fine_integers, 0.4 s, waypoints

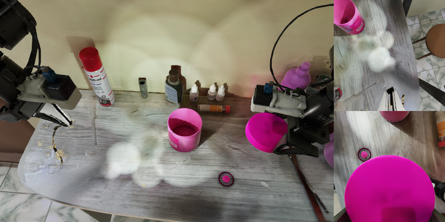R 271 -321 146, 4 36 -93, 98 -20 -3, 88. L 228 112 228, -10 -50 -86, -98 22 -1, 6. Camera 3 -113 595, 57 7 -82, 7 -100 -4
27091,-32106,14570,-22214,-18016,-3855,8790,22837,11151,22757,16830,-21010,4715,619

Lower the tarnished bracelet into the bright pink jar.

27071,-32092,14584,-22200,-18034,-3868,4750,25542,4597,28523,17474,-17259,7950,0
